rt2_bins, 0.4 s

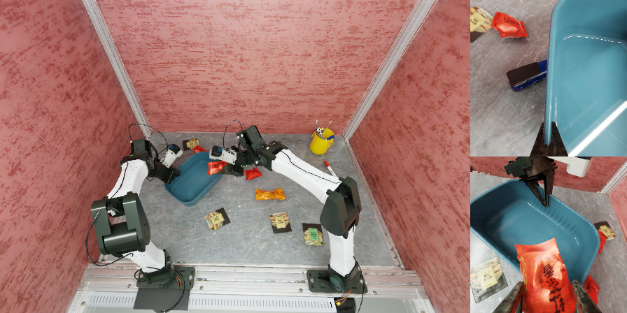R 351 119 219, 17 76 -63, 97 -3 22, 48. L 366 307 142, 43 -44 -79, -57 -81 14, 4. Camera -128 57 876, 63 1 -78, 2 -100 0

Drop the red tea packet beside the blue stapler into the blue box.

0 136 148 109 137 153 72 133 128 99 127 129 128 107 255
